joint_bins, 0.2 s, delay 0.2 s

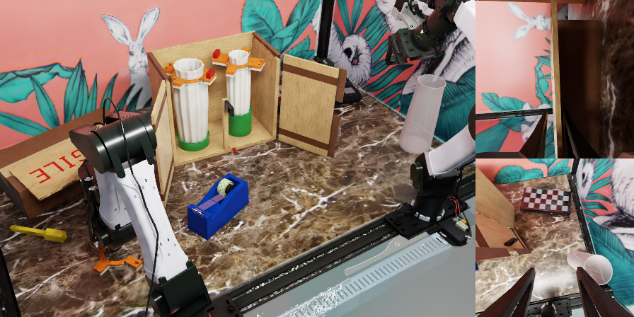R joints -23 57 74 -71 -8 -10, 223 -372 273, 59 -11 -80, -18 -98 0, 63. L joints 9 116 29 83 17 92, 444 317 88, 98 -15 -8, -8 2 -100, 25. Camera -474 480 797, 67 -40 -62, -51 -86 0

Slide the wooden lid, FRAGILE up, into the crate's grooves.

128 128 128 128 128 128 166 128 123 129 124 127 128 0
